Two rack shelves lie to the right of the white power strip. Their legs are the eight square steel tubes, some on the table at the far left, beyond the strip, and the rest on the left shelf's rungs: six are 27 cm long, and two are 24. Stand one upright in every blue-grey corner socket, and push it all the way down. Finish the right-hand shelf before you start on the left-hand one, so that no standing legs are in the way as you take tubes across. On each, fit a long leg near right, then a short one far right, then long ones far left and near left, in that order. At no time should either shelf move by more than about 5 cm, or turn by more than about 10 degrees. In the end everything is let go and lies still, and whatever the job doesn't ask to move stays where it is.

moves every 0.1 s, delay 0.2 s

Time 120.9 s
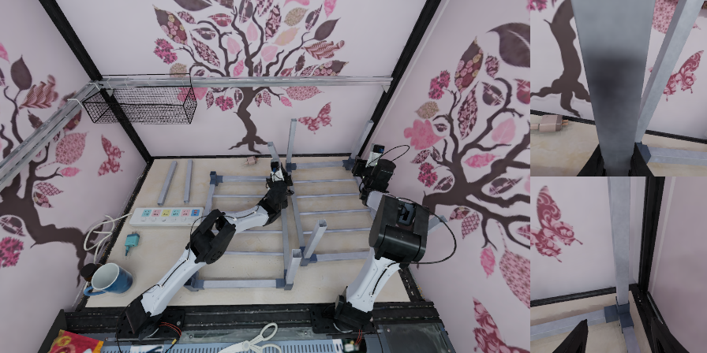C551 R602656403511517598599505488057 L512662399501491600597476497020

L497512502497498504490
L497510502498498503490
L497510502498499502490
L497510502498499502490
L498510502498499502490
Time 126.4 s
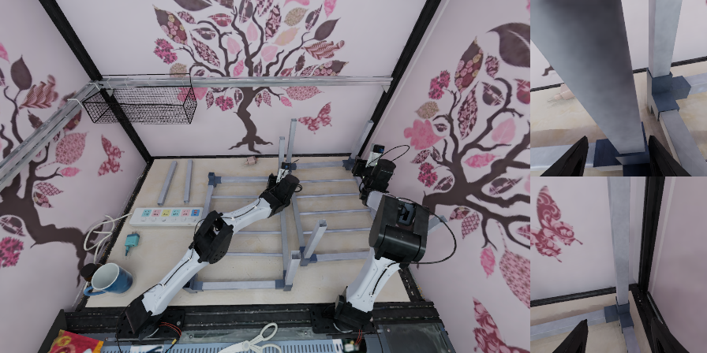C551 R602656403511517598599505488057 L510681397494536593597525497057

L441445463476502512500
L422458476474498509500
L409466490474495507500
L405467498476493502500
L410464499478493497500
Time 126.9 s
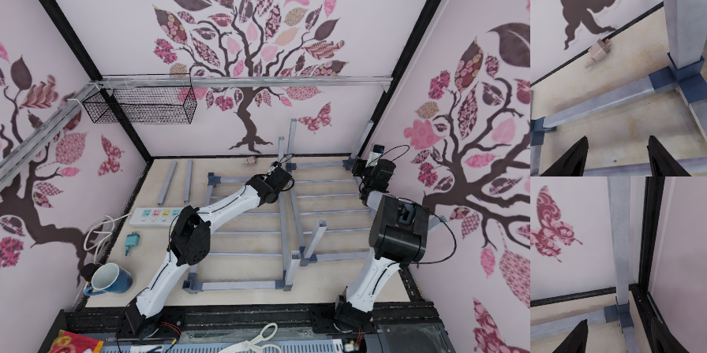C551 R602656403511517598599505488057 L483676383478568570586547481057

L418460499482494491500
L425456502486494486500
L428450510492493480500
L429446517498491477500
L433448531507489472500
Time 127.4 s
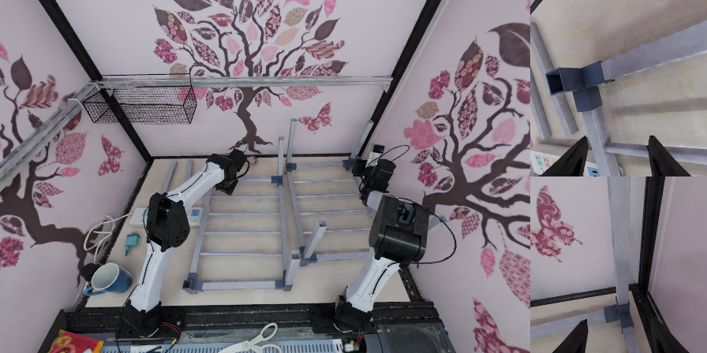C551 R602656403511517598599505488057 L438681382466589530588541477057

L436455542514486469500
L452476547516487469500
L465496548515488471500
L490510537511494478500
L506510530510498485500
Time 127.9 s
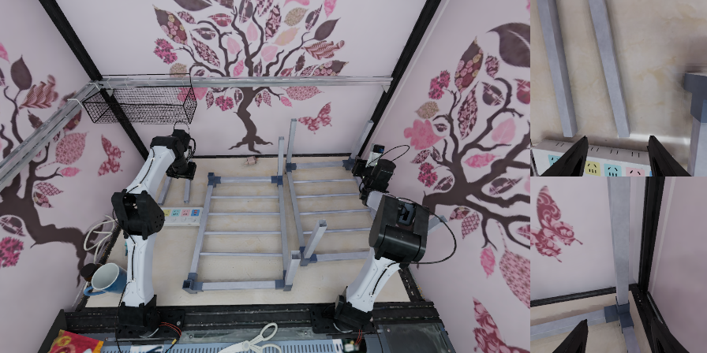C551 R602656403511517598599505488057 L401677390487597521599513502057

L519490526513501490500
L521475527516501494500
L518469528517501496500
L516469527517501497500
L516468527516501497500
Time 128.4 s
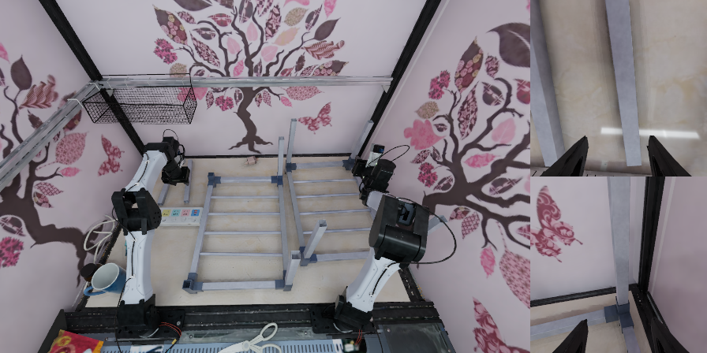C551 R602656403511517598599505488058 L399688390496599516600503505057

L516469526516500497500
L514469525516500498500
L510474521513500498500
L504475516511499499500
L499477510508499500500
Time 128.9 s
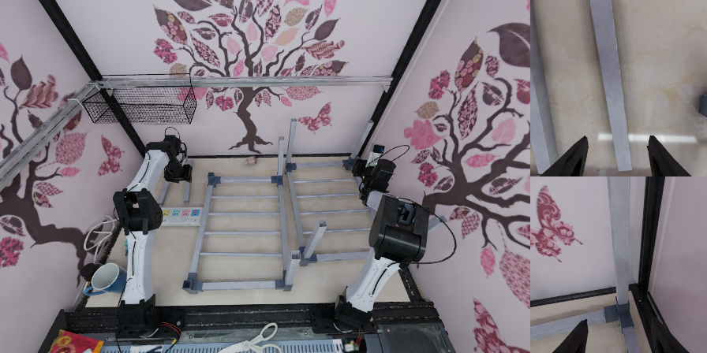C551 R602656403511517598599505488058 L403686394499598522600500504057

L498481507506499500500
L498487504504500500500
L499495501
L499502499
L499506498
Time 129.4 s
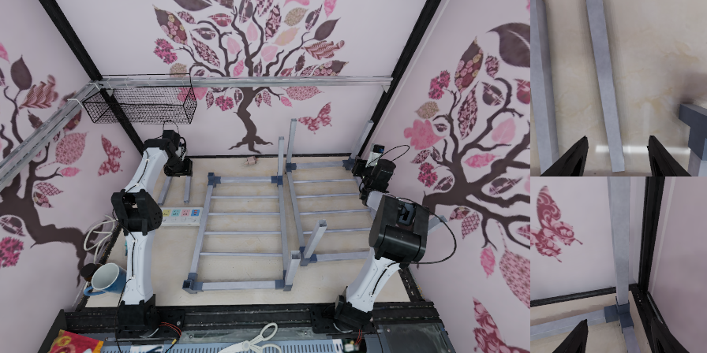C551 R602656403511517598599505488058 L404679397499595531600500505057

L499508497
L499507497
L499507497
L499505498
L499505498
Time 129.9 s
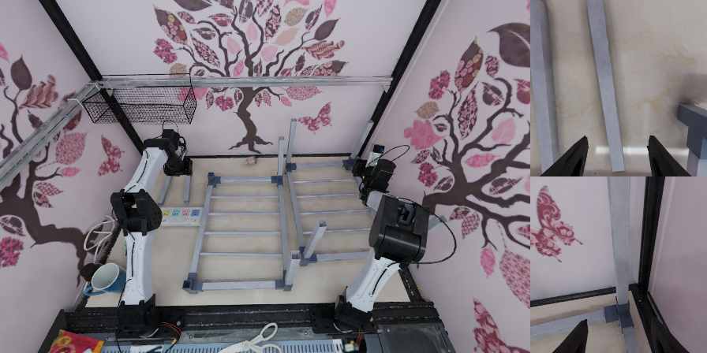C551 R602656403511517598599505488058 L404679397499595531600499505057

L499503499
L499503499
hold
hold
hold
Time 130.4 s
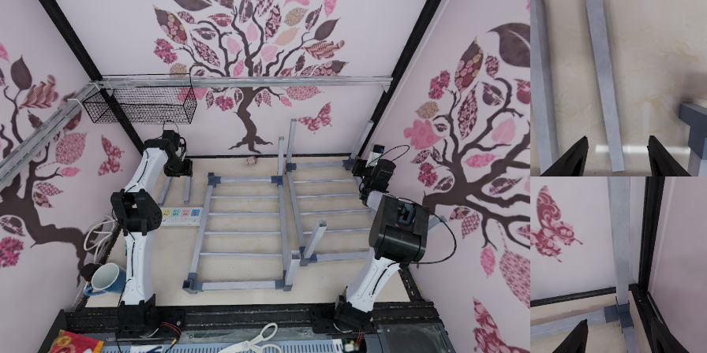C551 R602656403511517598599505488058 L404680397499596529600499504057

hold
L502501499499497497500
L504502497499494493500
L499499501500492490500
L493497506502490488500
L490494507503491490500
L492496506502493493500
L498501504500496496500
L504501504500498497500
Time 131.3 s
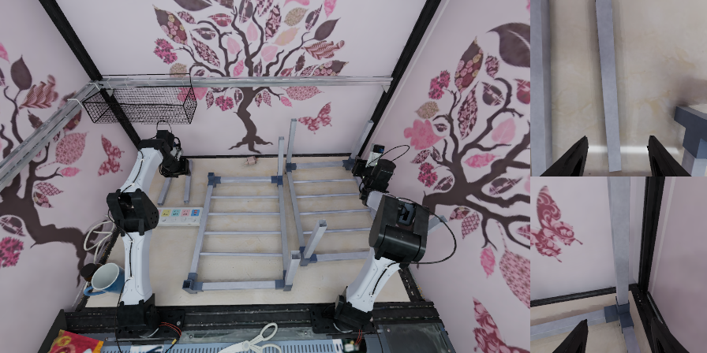C551 R602656403511517598599505488058 L400680397506595531598489513057

L505504503
L505510500498499498500
L504511500497499499500
L503511500497499499500
L503510500
